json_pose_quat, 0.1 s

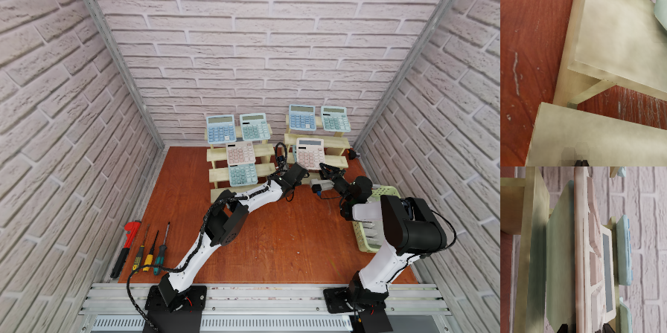R 462 -254 167, 86 51 1, -2 0 100, 20. L 471 -128 79, 74 -24 -64, 7 -91 41, 0. Camera -48 60 799, 63 0 -78, 0 -100 1
{"right": {"position": [0.462, -0.254, 0.167], "rotation": [0.354, 0.344, 0.612, 0.618], "gripper": 0.020}, "left": {"position": [0.471, -0.128, 0.079], "rotation": [0.181, 0.897, 0.115, 0.387], "gripper": 0.000}}

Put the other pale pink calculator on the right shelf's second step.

{"right": {"position": [0.461, -0.254, 0.163], "rotation": [0.351, 0.347, 0.614, 0.616], "gripper": 0.017}, "left": {"position": [0.461, -0.120, 0.053], "rotation": [0.150, 0.915, 0.104, 0.360]}}
